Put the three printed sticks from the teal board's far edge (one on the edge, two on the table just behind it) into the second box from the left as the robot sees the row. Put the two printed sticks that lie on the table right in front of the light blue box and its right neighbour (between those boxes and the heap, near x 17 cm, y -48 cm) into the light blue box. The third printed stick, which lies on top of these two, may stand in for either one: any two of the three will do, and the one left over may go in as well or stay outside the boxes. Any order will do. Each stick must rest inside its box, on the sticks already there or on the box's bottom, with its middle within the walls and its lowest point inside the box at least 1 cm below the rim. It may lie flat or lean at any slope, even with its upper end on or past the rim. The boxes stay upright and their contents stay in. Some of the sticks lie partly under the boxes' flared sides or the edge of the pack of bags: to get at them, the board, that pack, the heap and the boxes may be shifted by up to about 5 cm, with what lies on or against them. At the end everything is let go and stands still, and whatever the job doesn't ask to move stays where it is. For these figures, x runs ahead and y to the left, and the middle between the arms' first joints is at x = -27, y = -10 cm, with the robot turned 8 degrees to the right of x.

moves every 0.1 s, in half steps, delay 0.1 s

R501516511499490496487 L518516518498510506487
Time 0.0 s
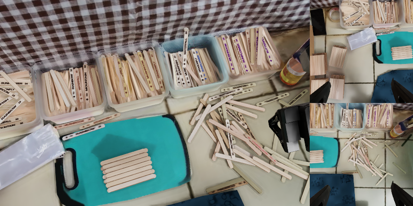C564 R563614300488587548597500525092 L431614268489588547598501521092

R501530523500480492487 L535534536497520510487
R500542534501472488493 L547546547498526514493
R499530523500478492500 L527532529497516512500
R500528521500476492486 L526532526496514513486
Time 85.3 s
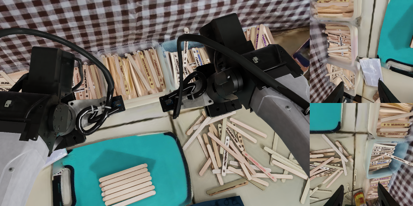C564 R532648327489593534470464588050 L460644310490593536528538412050

L500522494494496505500
L500522494494496505500
L500520494495496503500
L499514498
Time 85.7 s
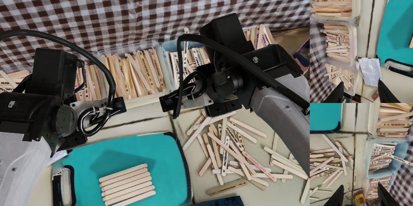C564 R532648327489593534470464588050 L460646309489593535529537412050

L498510499
L499508502
L502508501
L502508501
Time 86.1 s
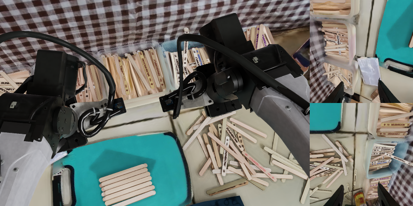C564 R532648327489593534470464588050 L460646309488593535530537412050

L501508502
L499506502
L499506502
L499506502
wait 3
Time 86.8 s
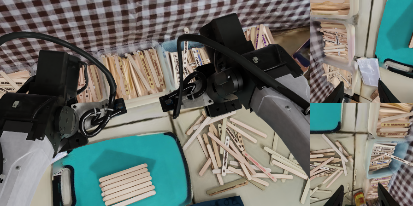C564 R532648327489593534470464588050 L460647309488593534530536412050

hold
hold
hold
hold
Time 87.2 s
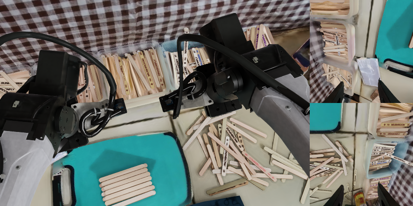C564 R532648327489593534470464588050 L460647309488593534530536412050

hold
hold
hold
hold
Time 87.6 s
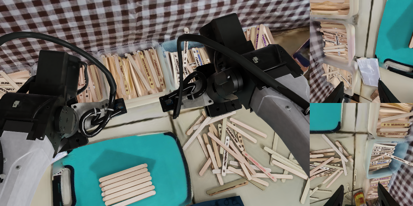C564 R532648327489593534470464588050 L460647309488593534530536412050

hold
hold
hold
hold
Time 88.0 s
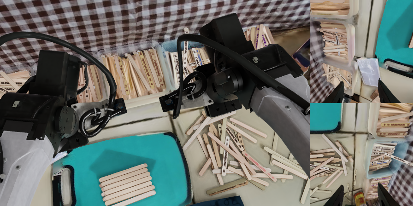C564 R532648327489593534470464588050 L460647309488593534530536412050

done
